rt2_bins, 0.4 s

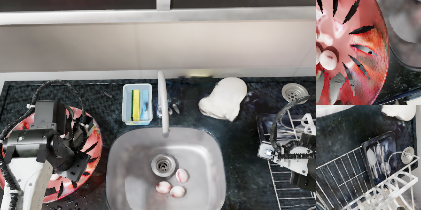R 276 -283 312, 47 -3 -88, 85 -26 46, 56. L 309 233 196, 17 -2 -98, -42 -91 -5, 51. Camera 77 19 912, 49 0 -87, -2 -100 -1

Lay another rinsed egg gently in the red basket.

0 128 128 128 128 128 128 103 117 93 123 132 127 103 99
